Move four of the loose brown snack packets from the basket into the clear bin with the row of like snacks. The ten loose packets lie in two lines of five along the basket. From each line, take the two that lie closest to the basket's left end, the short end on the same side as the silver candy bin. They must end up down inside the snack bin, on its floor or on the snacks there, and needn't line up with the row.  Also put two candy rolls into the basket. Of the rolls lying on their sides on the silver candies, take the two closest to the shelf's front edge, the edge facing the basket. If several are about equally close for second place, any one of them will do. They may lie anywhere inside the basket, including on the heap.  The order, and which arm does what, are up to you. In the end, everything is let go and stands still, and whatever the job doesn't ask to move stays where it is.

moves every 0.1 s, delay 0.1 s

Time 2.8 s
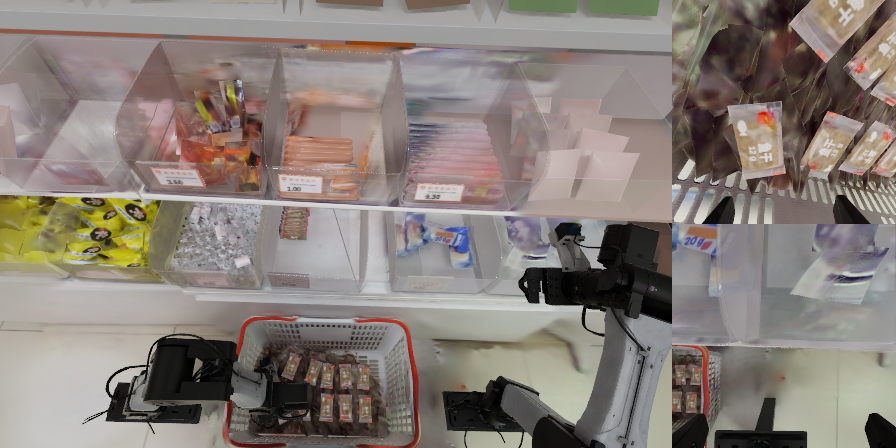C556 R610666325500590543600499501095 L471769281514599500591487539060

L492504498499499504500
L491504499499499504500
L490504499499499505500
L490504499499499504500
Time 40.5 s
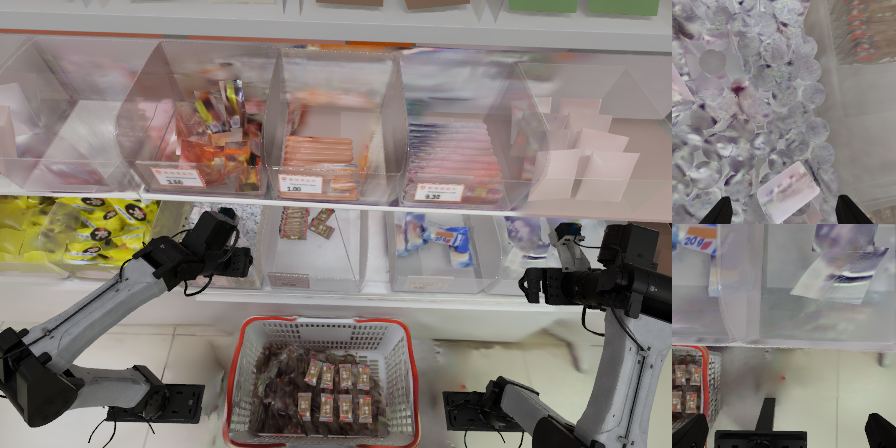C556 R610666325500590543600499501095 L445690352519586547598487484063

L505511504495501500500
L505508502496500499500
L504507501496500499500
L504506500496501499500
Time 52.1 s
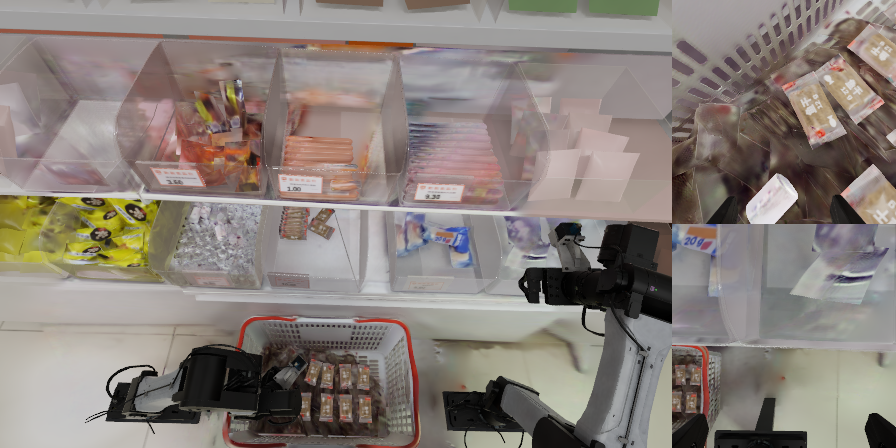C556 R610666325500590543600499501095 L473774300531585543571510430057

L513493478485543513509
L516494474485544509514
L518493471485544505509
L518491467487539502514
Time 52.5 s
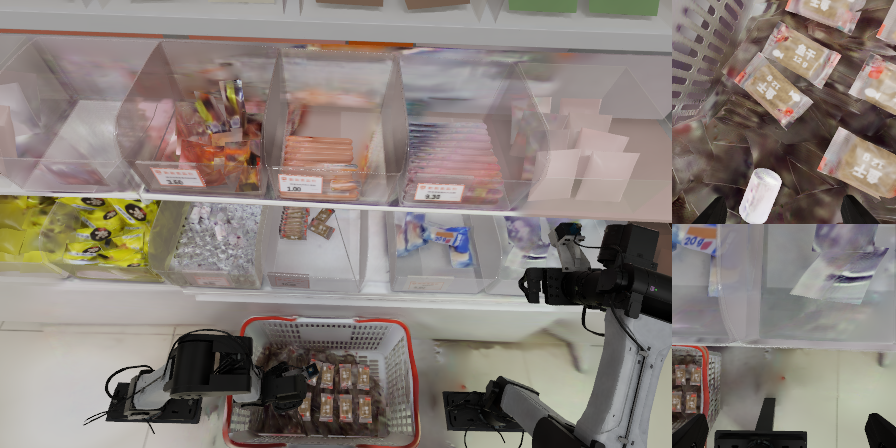C556 R610666325500590543600499501095 L476774296529593522539509408072

L519489463490534499509
L518489464492525497505
L518488467494518495500
L516488476495511495500
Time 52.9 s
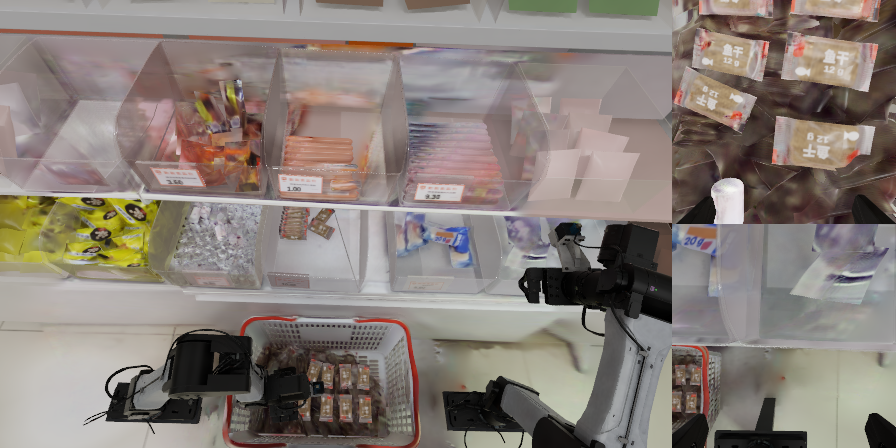C556 R610666325500590543600499501095 L478775289529595507510505401083

L514488486495506495500
L514488492495503495500
L514488493495502495500
L514488494495501495500
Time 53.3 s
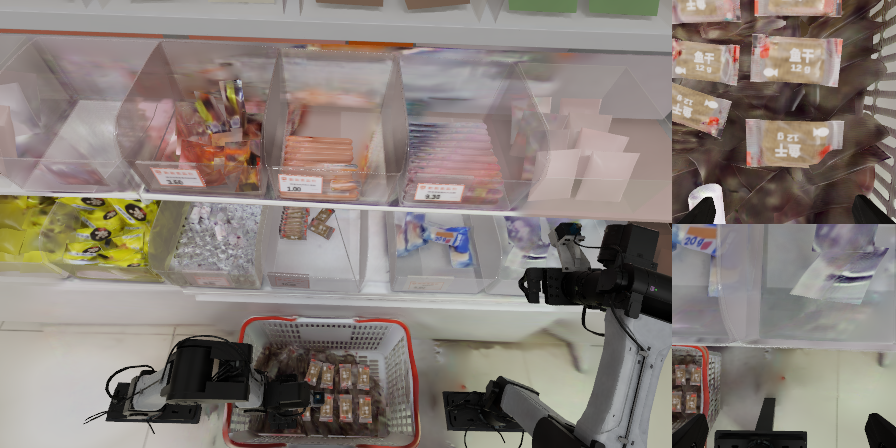C556 R610666325500590543600499501095 L478775285529595505503504400083

L514488494496501495500
L512489495496501496500
L508493496497501497500
L503498498
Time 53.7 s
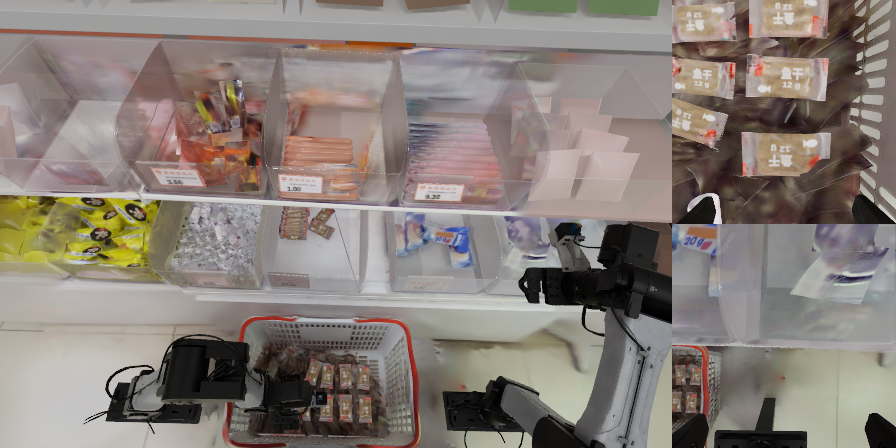C556 R610666325500590543600499501095 L481772284533594502502501400083

hold
L498501500
L498501501
L498501501
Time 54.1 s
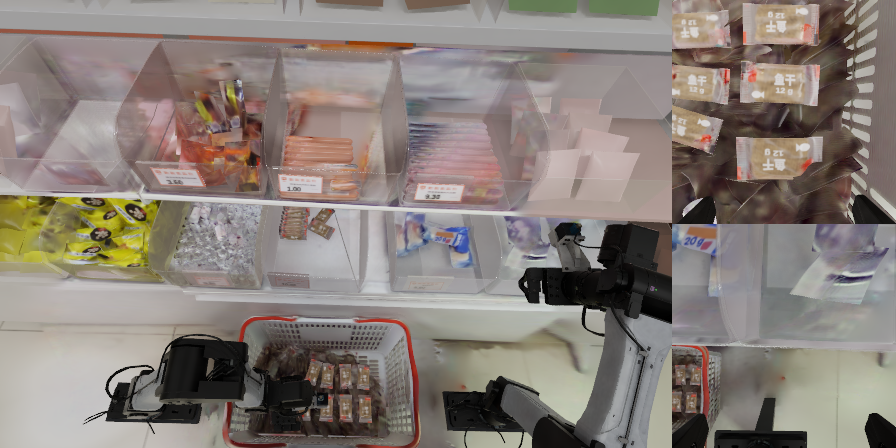C556 R610666325500590543600499501095 L482772283534594500502499400083

L498501501
L499501501
L499501501
L499501501
L499501501
L498501501
L499512503501499503500
L499523505501499505500
L499530505500499506500
L496532505500499507500
L496525503500499506500
L498519502500499504500
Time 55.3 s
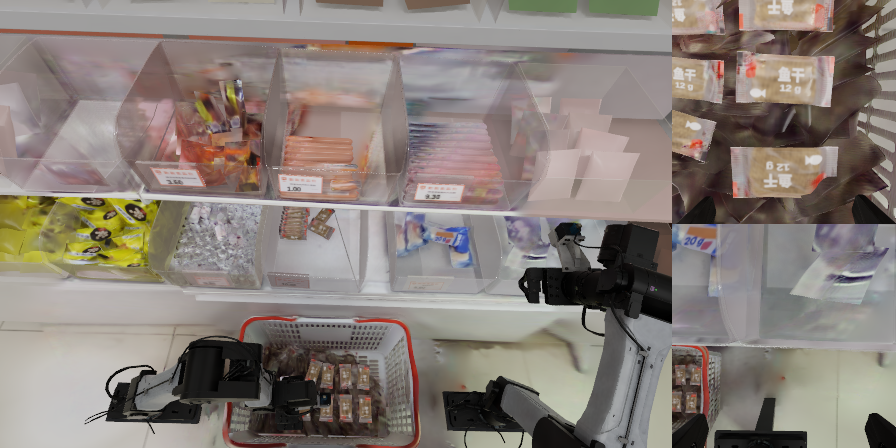C556 R610666325500590543600499501095 L482779284529596500502499400083

L498515501500500503500
L495515501500500504500
L495515501500500504500
L495515501501499503500
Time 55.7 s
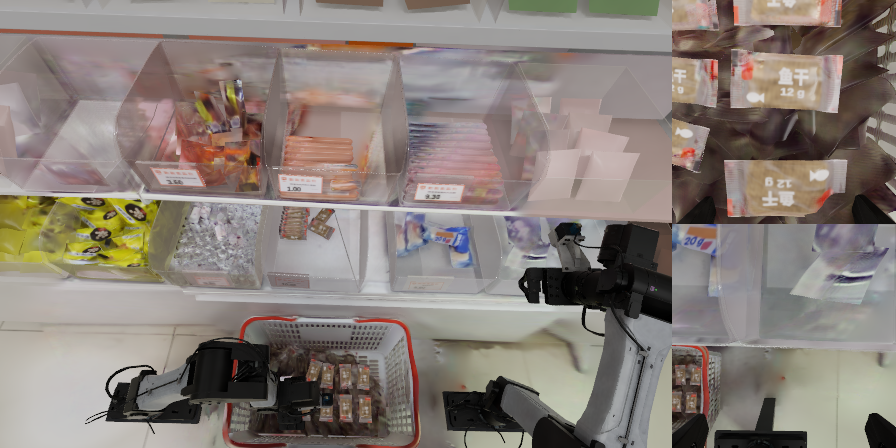C556 R610666325500590543600499501095 L483782284527596500502499400083

L493515501500499504500
L492515501500499504500
L493513501500499504500
L490513501500499504500
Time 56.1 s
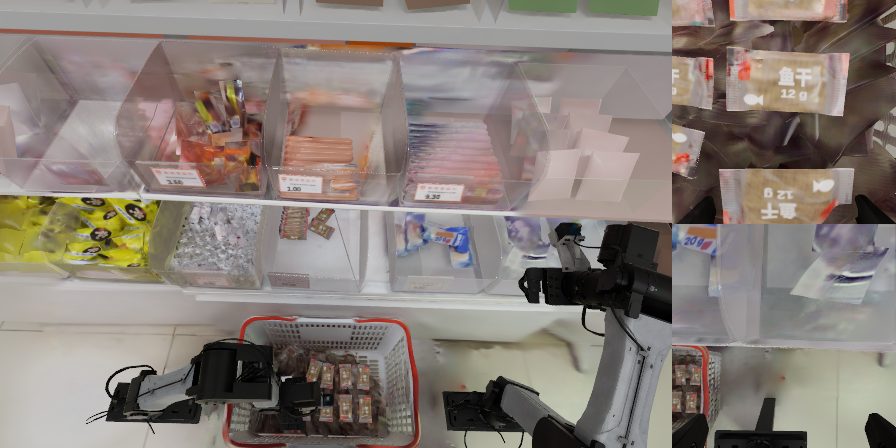C556 R610666325500590543600499501095 L483784284526596500502499400083

L489513500500499504471
L489513500500499504471
L488513499500499505484
L487513499499499505494
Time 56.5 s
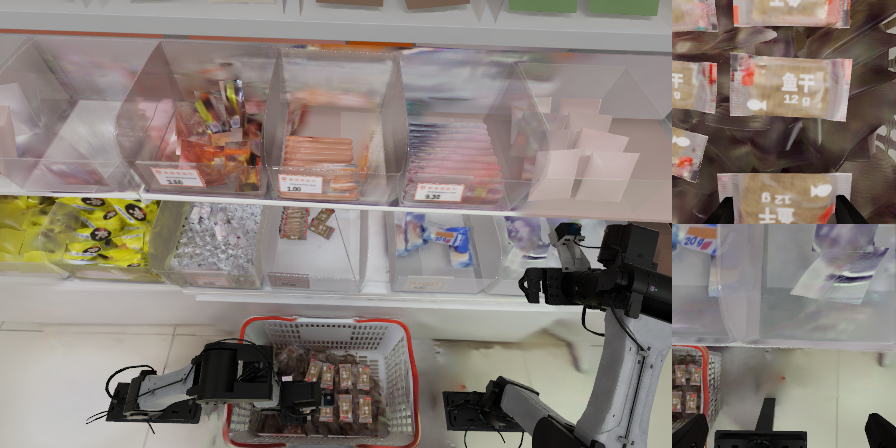C556 R610666325500590543600499501095 L484784285527596501502500400060

L487513499499499505494
L487513499499499505495
L493504499500500502505
L499495498500500500500
L499486498500500498500
L499478499500500496500
L500474499500500495500
L501474499500500495500
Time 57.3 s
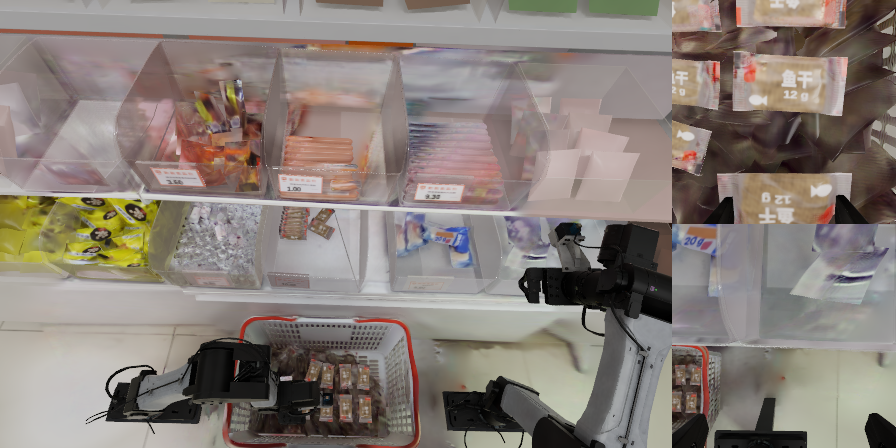C556 R610666325500590543600499501095 L483781285529596501502500400060

L502483499500500497500
L503489499
L504492499
L503493499
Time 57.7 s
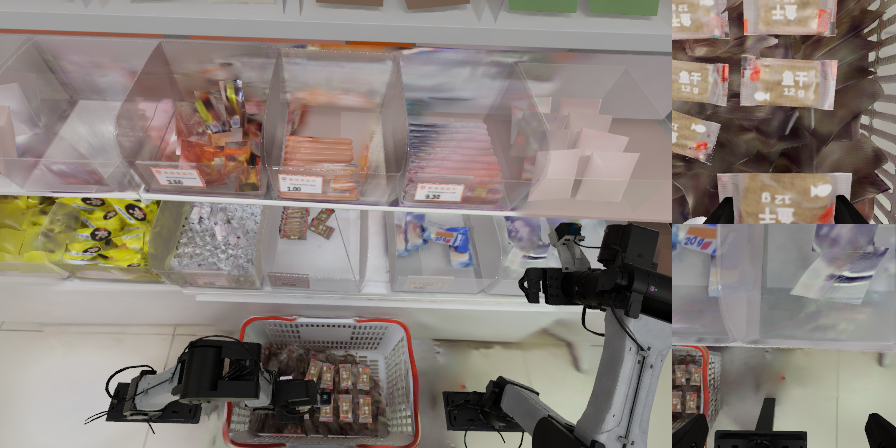C556 R610666325500590543600499501095 L483778285530595501502500400060

L504493499
L504493499
L503495499
L501498499
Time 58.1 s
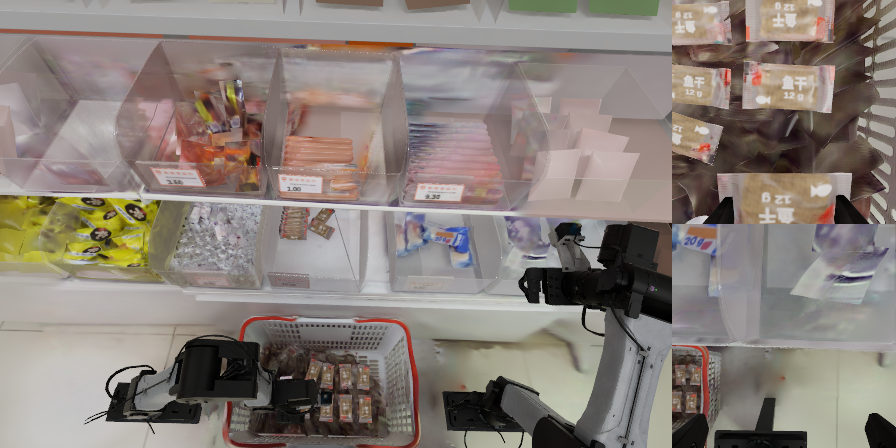C556 R610666325500590543600499501095 L484776285531595501502500400060

hold
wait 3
L490488504503499505500
L481475509505499510500
L480449520511497512500
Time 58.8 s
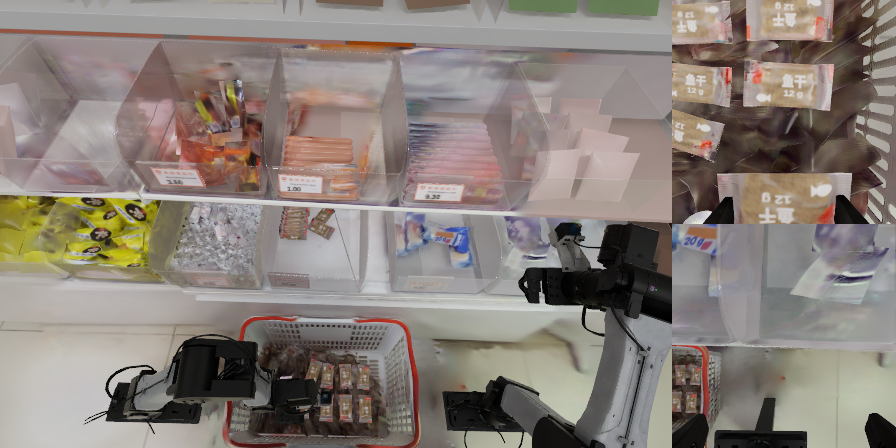C556 R610666325500590543600499501095 L483774285530595501502500400060

L481432530517496513500
L484421537522495513500
L487418542525494513500
L487418542526493514500
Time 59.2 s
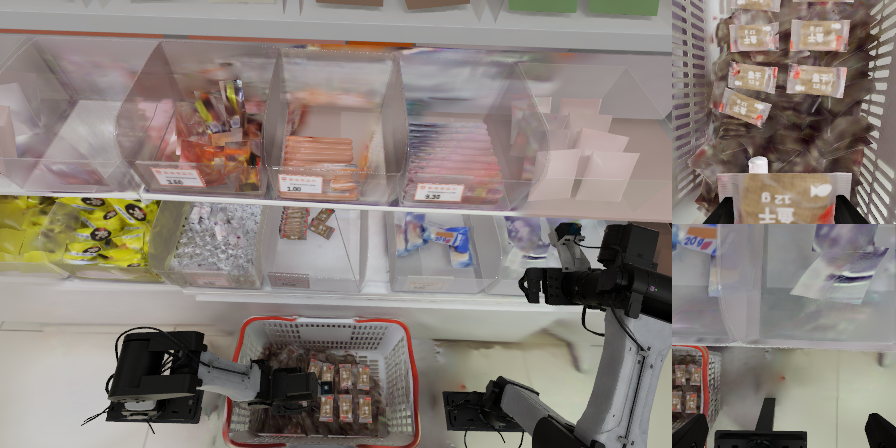C556 R610666325500590543600499501095 L483751291526595515506514401060

L485418541527492515500
L485416540528491514500
L486413539529491513500
L487412540529490511500
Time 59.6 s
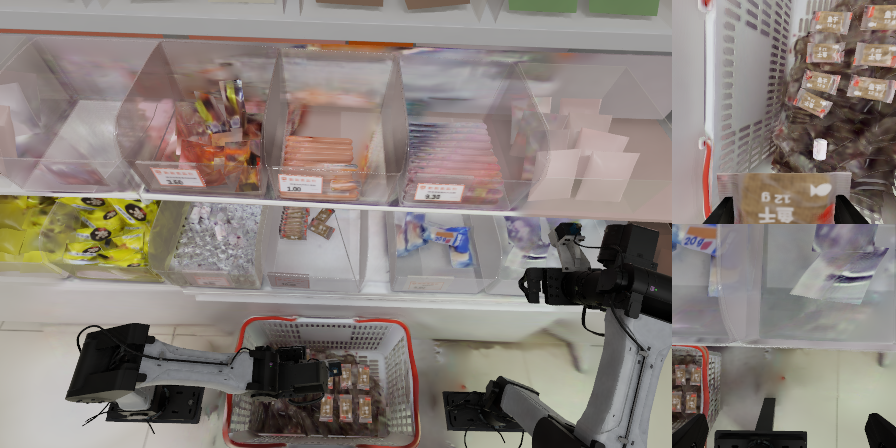C556 R610666325500590543600499501095 L485723302520590539512537408060

L489410539529491510500
L490409541528491509500
L491409542527491509500
L495411548528491507500
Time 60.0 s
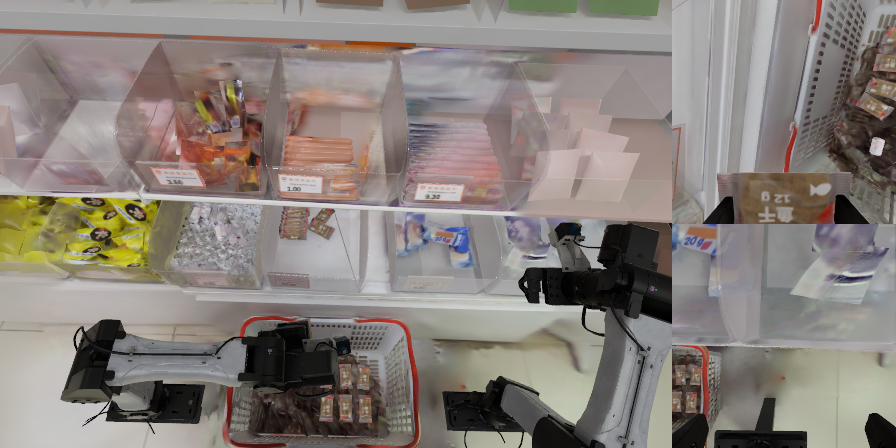C556 R610666325500590543600499501095 L487694311515579560518558420060

L498416554529490507500
L502431566531488506500
L507441574532488505500
L507463579530488504500
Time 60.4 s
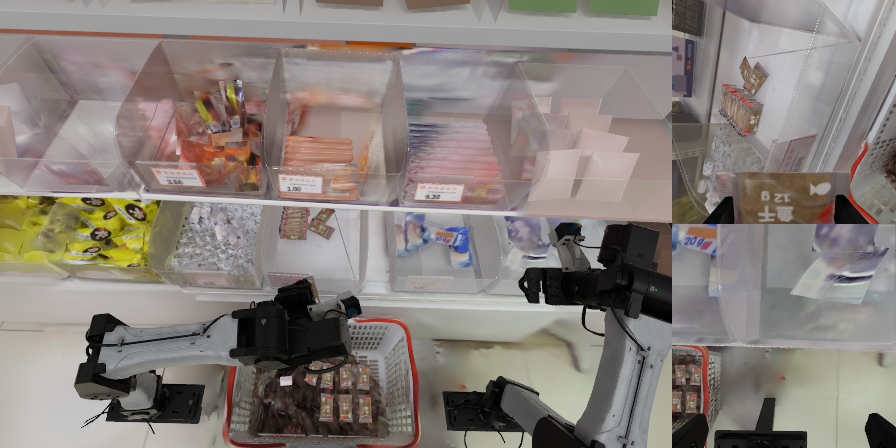C556 R610666325500590543600499501095 L489667325510561579528574439060

L509477581527489501500
L510491577522491499500
L511500574519492497500
L512506566516493495500
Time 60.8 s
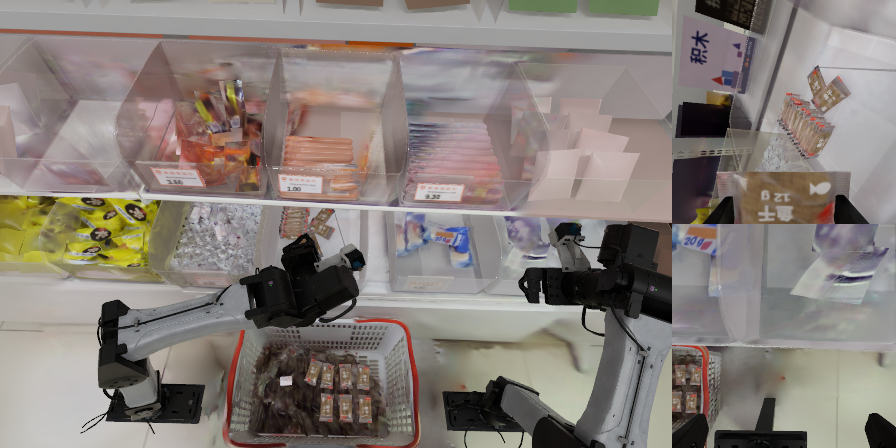C556 R610666325500590543600499501095 L490662348501543590533585459060

L512509560514493493500
L510512555513490488500
L508515554512488482500
L505522540510486478500
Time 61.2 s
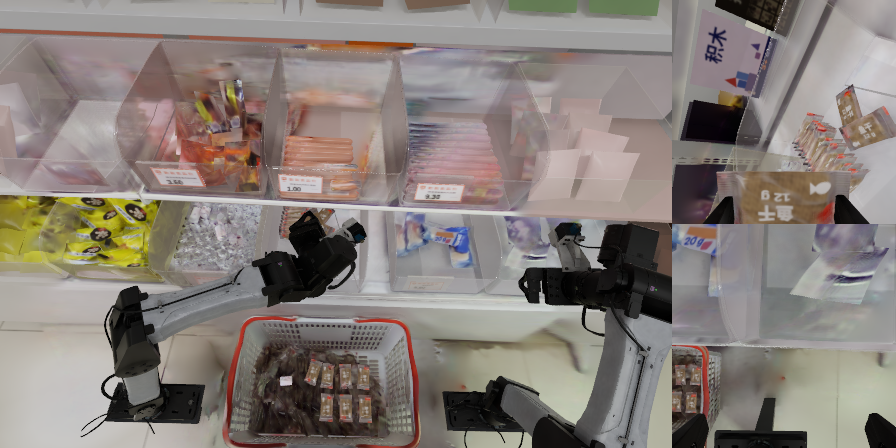C556 R610666325500590543600499501095 L491666366497534594541586470060

L502527527507484476500
L503531512503484474500
L503533505499484472500
L501534505494484474500
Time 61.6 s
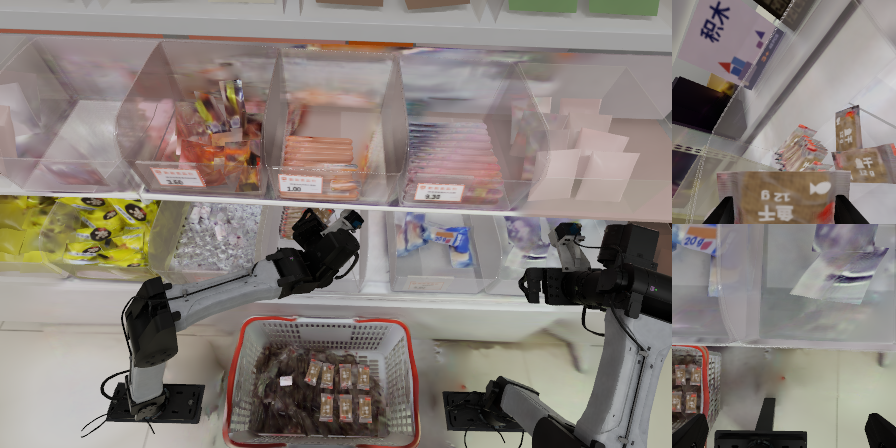C556 R610666325500590543600499501095 L492675373492534594561576478060

L502535506490485475500
L504534509487488478500
L504537511485490481500
L507537512484493481500
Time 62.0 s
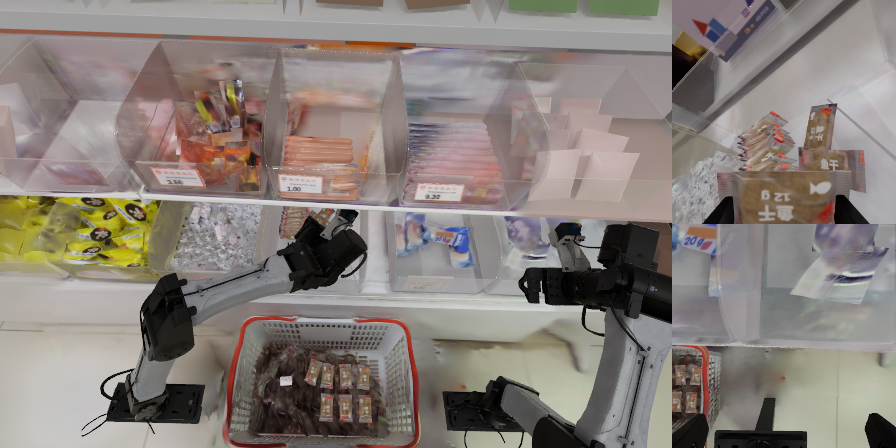C556 R610666325500590543600499501095 L493683374490545589579558480060

L512536511484495480500
L517532508485498477500
L523527507486500475500
L521524502487501474500
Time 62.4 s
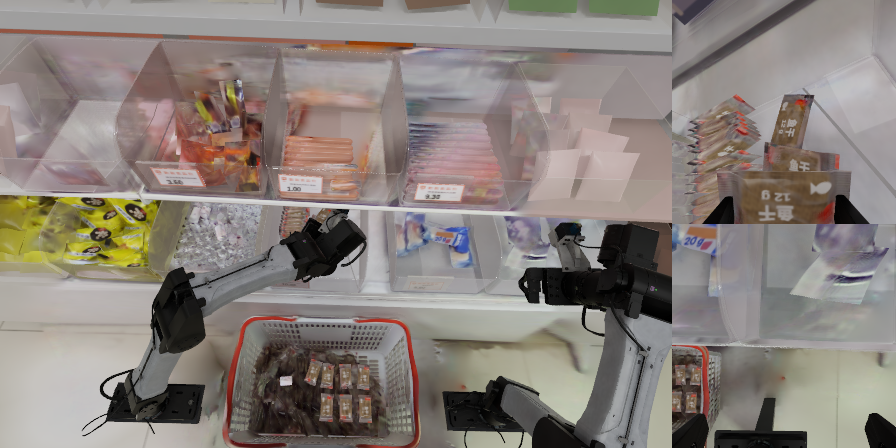C556 R610666325500590543600499501095 L495691376497560580589538475060

L520522499487501474500
L510520495490500480500
L501511494492499485500
L500496498497499488516
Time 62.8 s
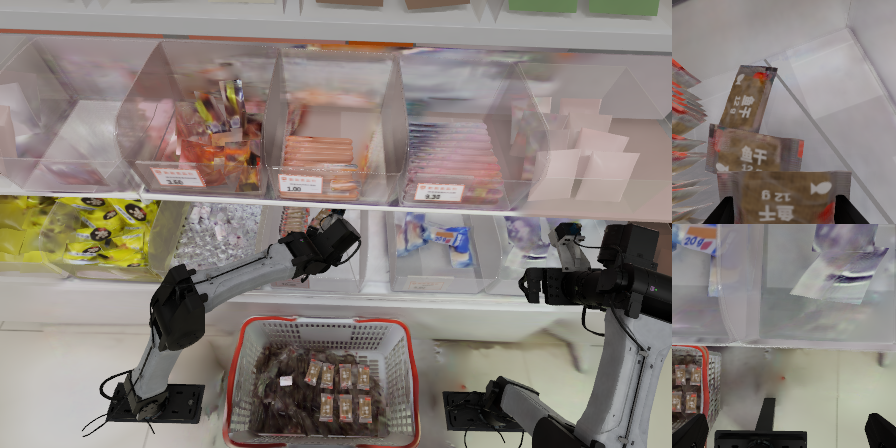C556 R610666325500590543600499501095 L497700374509571570594518470060

L501492501500499492516
L503492505502499494510
L502493505502498495500
L510484511506498491500
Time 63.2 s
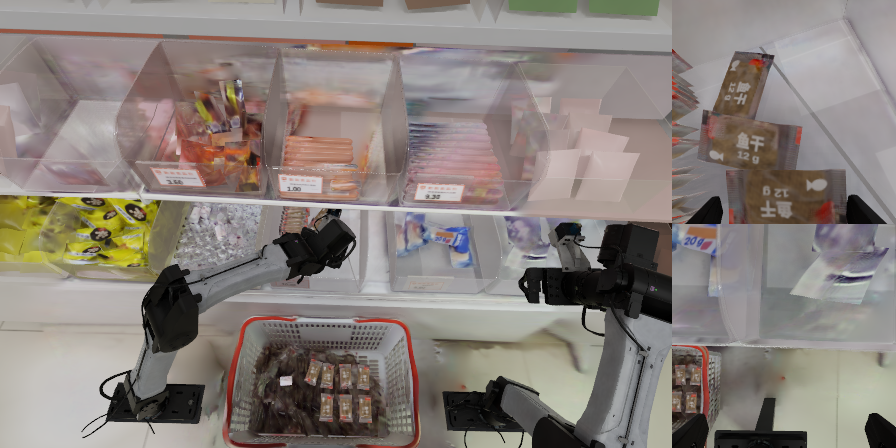C556 R610666325500590543600499501095 L497701373513573568594512469075

L517475517510498486500
L516476516509499487500
L511481513507499490500
L505486509505499494500
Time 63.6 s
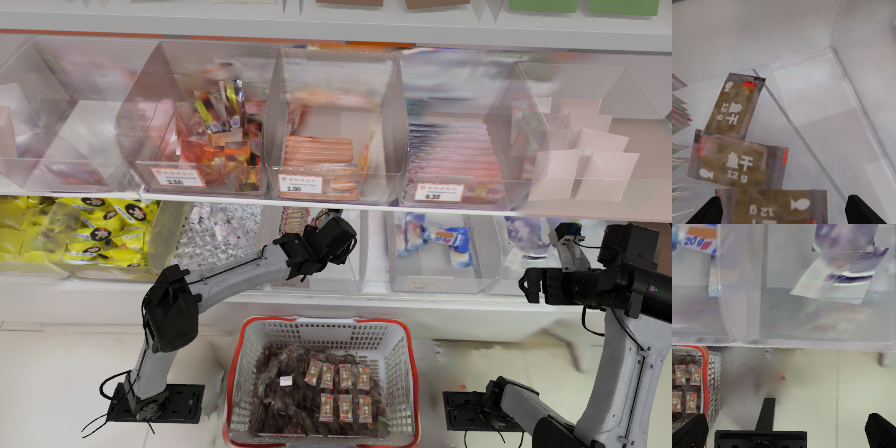C556 R610666325500590543600499501095 L501698375518568571595506470075

L502489507504499496500
L501490506503499497500
L500491505503499497500
L500492505502499498500
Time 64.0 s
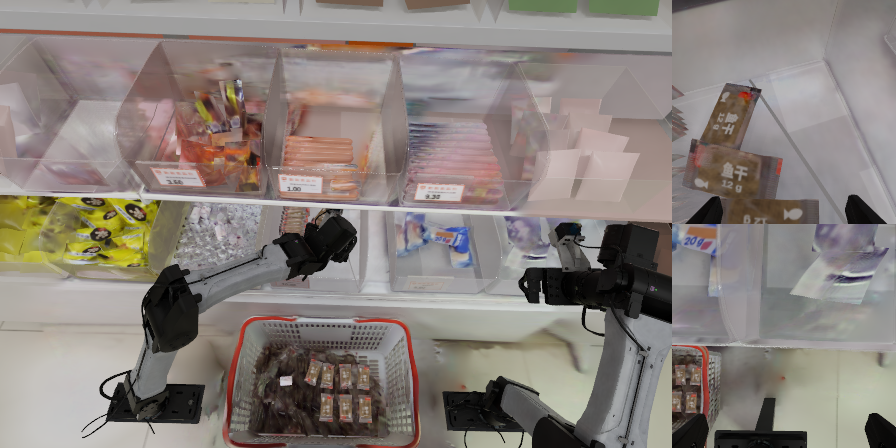C556 R610666325500590543600499501095 L502697376520566572595504470075

L500493503
L500497502
L500498501
L500498501
L500498501
L500498501
L500498501
L500498501
L500498501
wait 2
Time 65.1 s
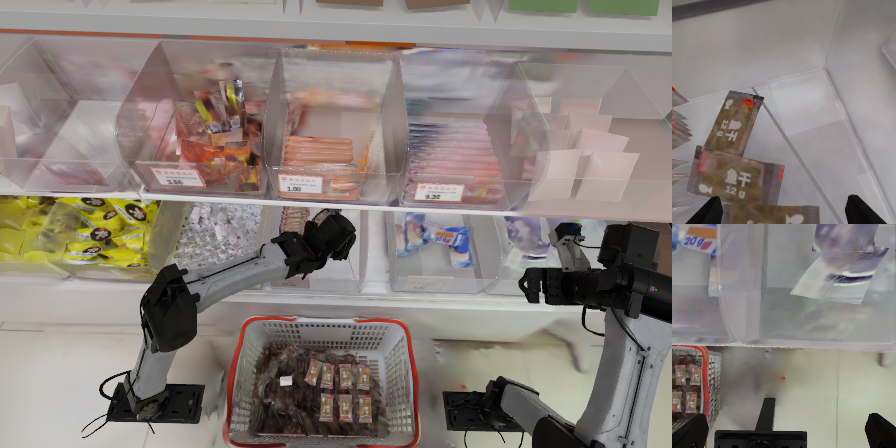C556 R610666325500590543600499501095 L502695377521565573596502471075

hold
hold
hold
L498487500508500501500
L497472500516500502500
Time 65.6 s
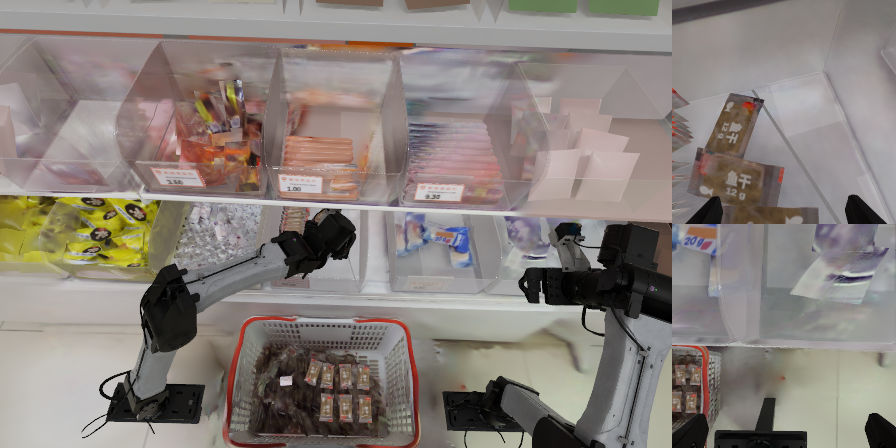C556 R610666325500590543600499501095 L502695377521564574596502471075

L495466497520501505500
L494466494521502508500
L494471492520505514495
L491478493518506519495
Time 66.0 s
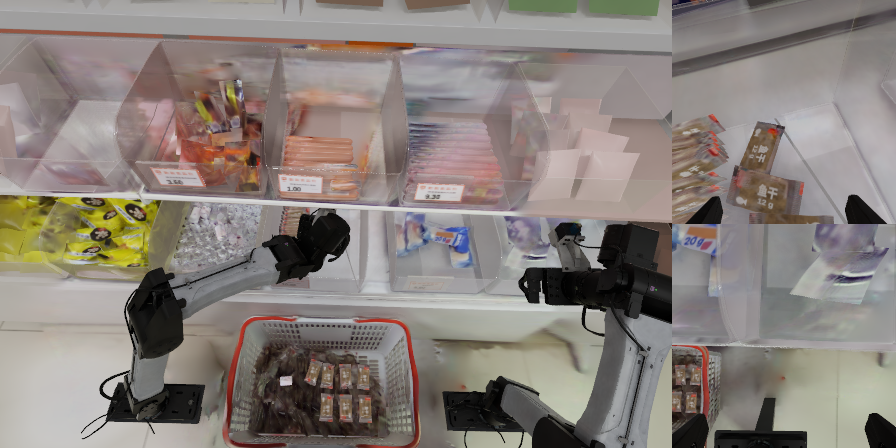C556 R610666325500590543600499501095 L498685377518551584596510473074

L491487498517507524492
L492493501516508527494
L495494501515509528492
L496493500515510529495
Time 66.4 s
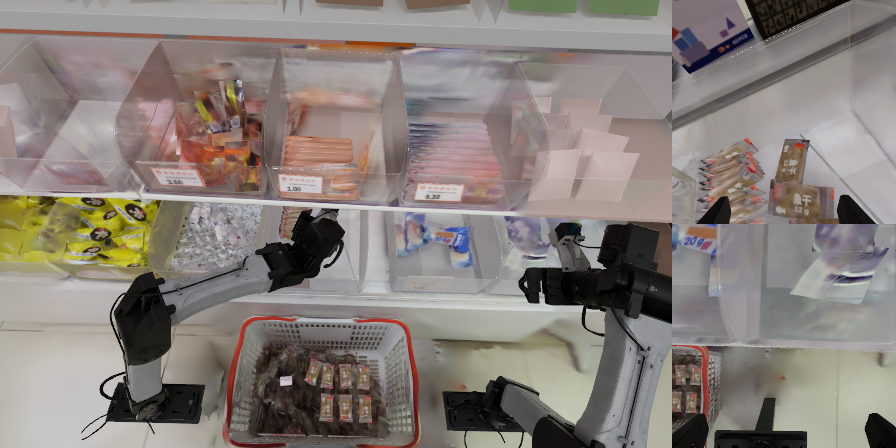C556 R610666325500590543600499501095 L495679377514540591589534471064

L496488499516511529500
L496485499516512528500
L494482498516513529500
L493481498516514530500
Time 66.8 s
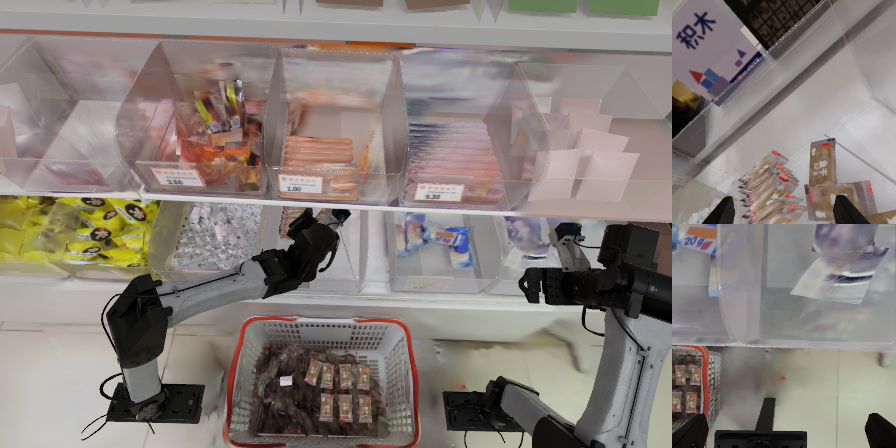C556 R610666325500590543600499501095 L493676377513531594573561470060

L484478490515514529500
L476475483514514528500
L476478472508510518500
L481481465503506508500
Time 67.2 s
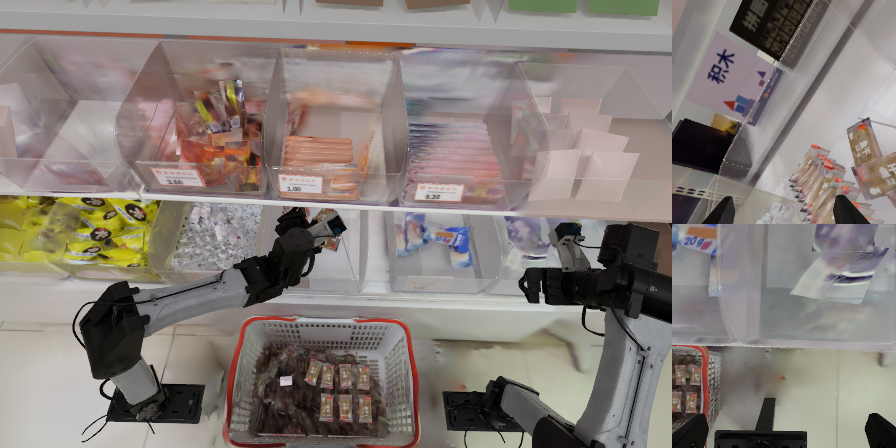C556 R610666325500590543600499501095 L485670374516522596550582473060

L488489461498503500500
L491502458494501498500
L489511454491498495500
L485515451489496492500
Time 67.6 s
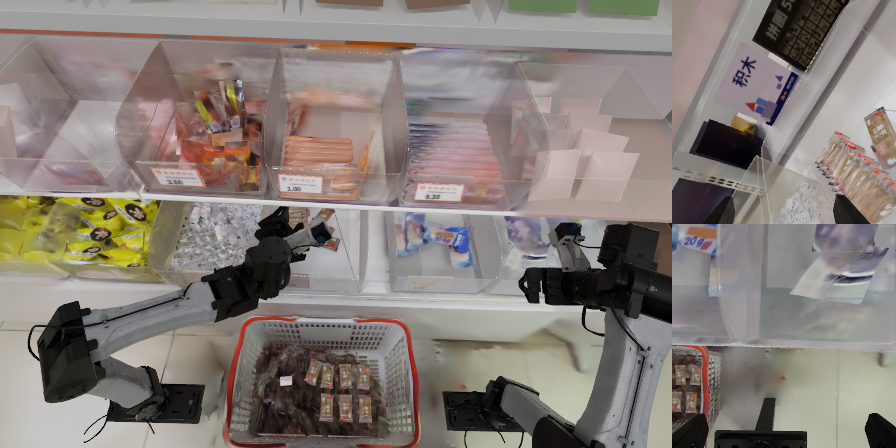C556 R610666325500590543600499501095 L479659363518519597551582475060

L472511446487493483500
L461506441485490475500
L444509447482487466500
L434514455481485460500
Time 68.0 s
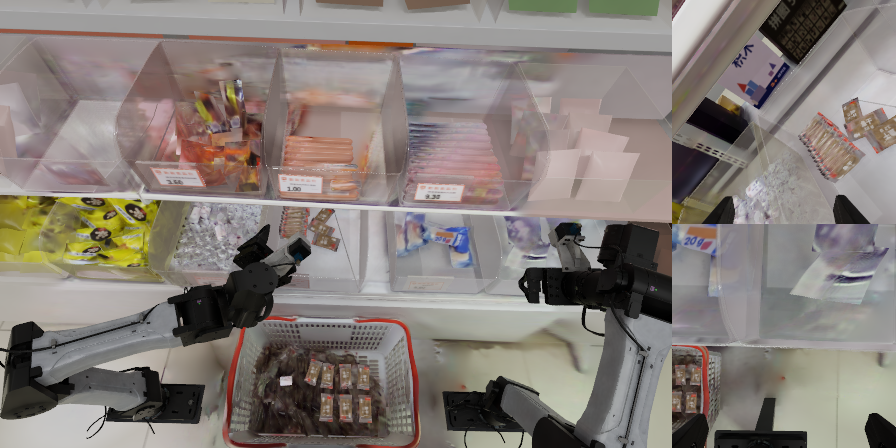C556 R610666325500590543600499501095 L468654344519525595572562469060

L430532467481485460500
L433546474481485462500
L444554493482487467500
L455553510482489470500
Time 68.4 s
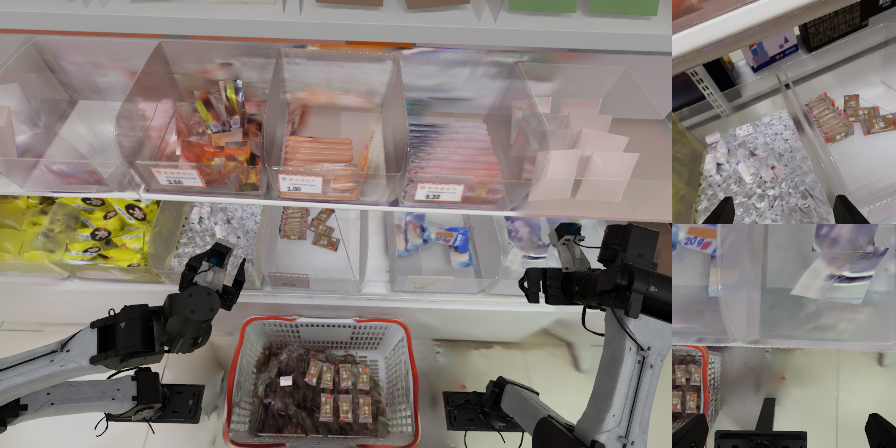C556 R610666325500590543600499501095 L446656336517530594594525475060

L469553534482490478500
L483551548481494484500
L499545549483499489500
L510544543485504494500
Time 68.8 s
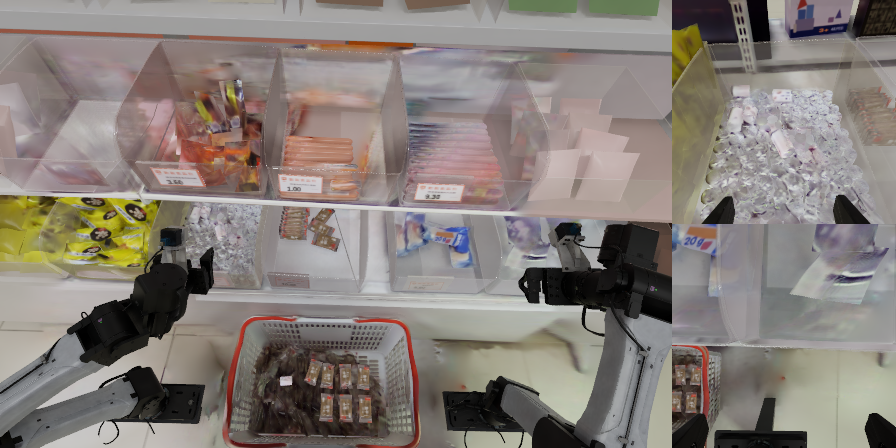C556 R610666325500590543600499501095 L427667347504540592600500496060

L516535530488507496500
L515526523491507496500
L512519523493505497500
L511517525494505497500
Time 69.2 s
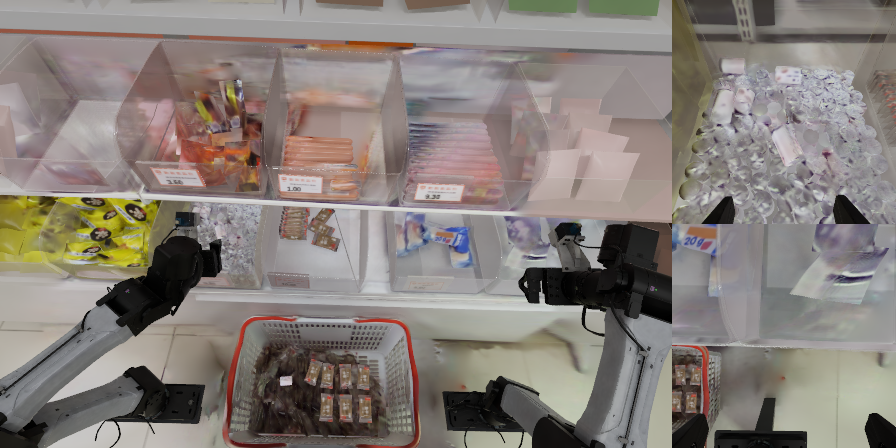C556 R610666325500590543600499501095 L427678358503552585600498498060

L511518529494504497500
L511519530494504497500
L509522527494504499500
L507525523494503500500
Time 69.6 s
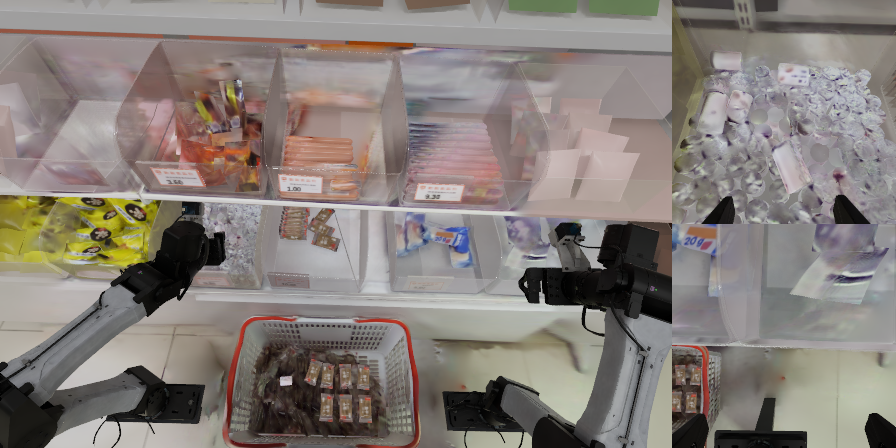C556 R610666325500590543600499501095 L427683366502557582600496500060

L507519514496503500500
L508512508498504499500
L510505505500504499500
L509505504500504499500
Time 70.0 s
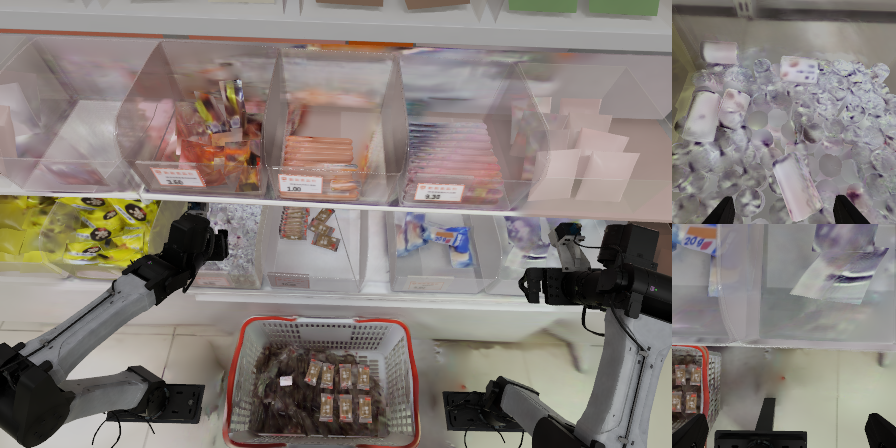C556 R610666325500590543600499501095 L427688369501560580600497500060

L508506503499504499500
L508507503499504499500
L507507502498504500500
L505507501498502500500
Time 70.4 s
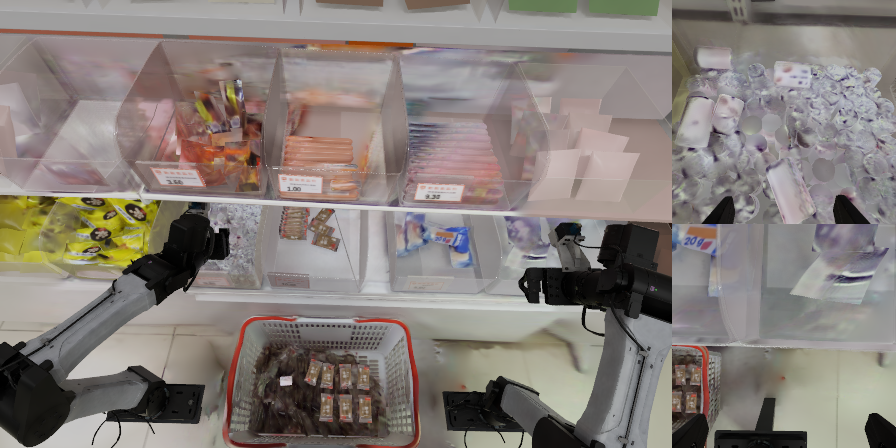C556 R610666325500590543600499501095 L428687370504560580600496499060

L502505500
L501502500
hold
hold
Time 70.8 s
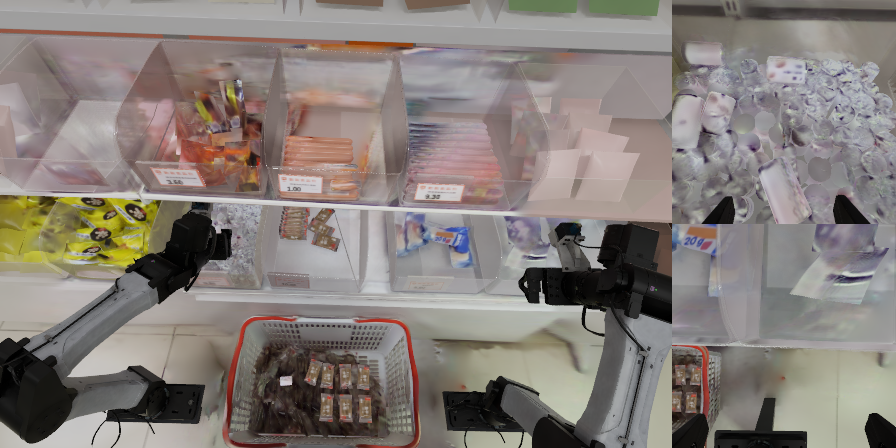C556 R610666325500590543600499501095 L429689371505561579600496497060

hold
L499507503499500501500
L499514507498499501500
L498518509497499502500
L497519509497498502500
L497515507
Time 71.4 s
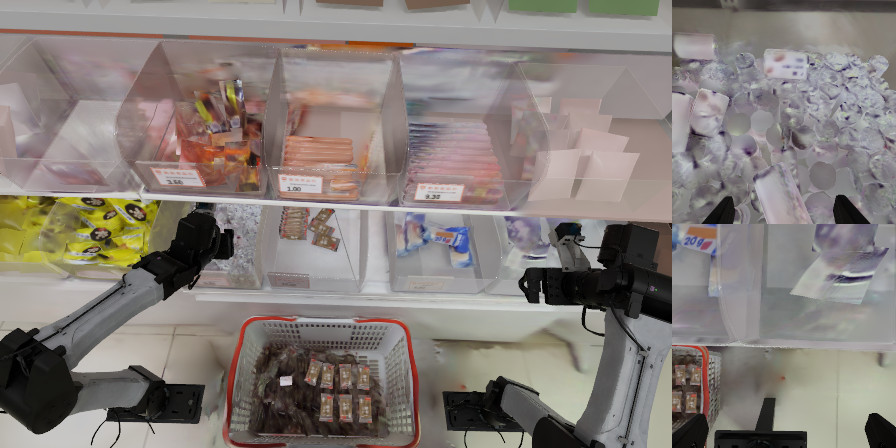C556 R610666325500590543600499501095 L429693373504563578600497498060

L497512505
L496510502
L495510500
L496510498497499501460
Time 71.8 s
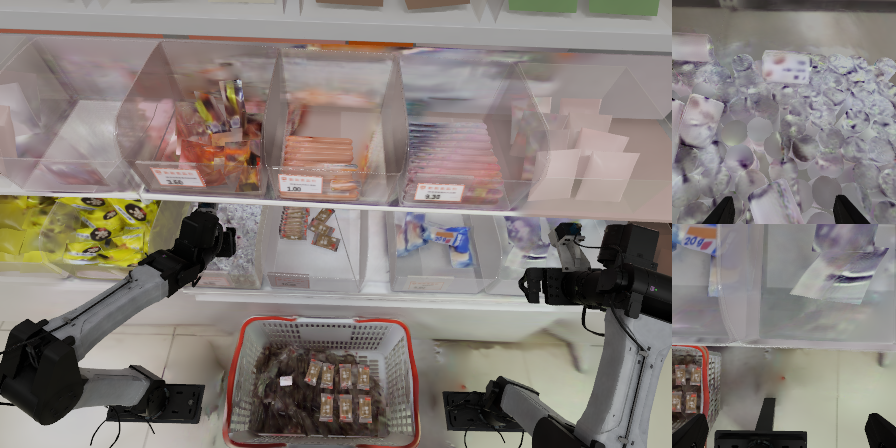C556 R610666325500590543600499501095 L429694375503562579600497498060

L496510497497499501460
L496510496497499501471
L496509496497499501491
L496510496497499501493
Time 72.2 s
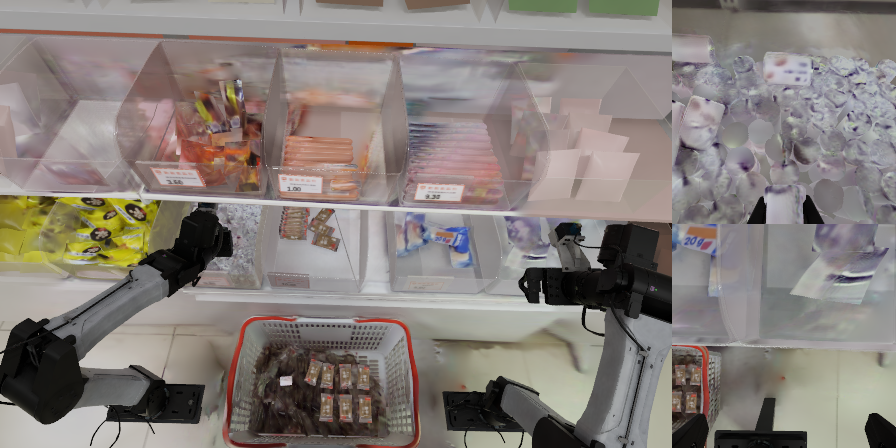C556 R610666325500590543600499501095 L429694375503562579600497498020

L497510496497499501493
L497501494498500501493
L498492491500500500490
L498486489502501499490
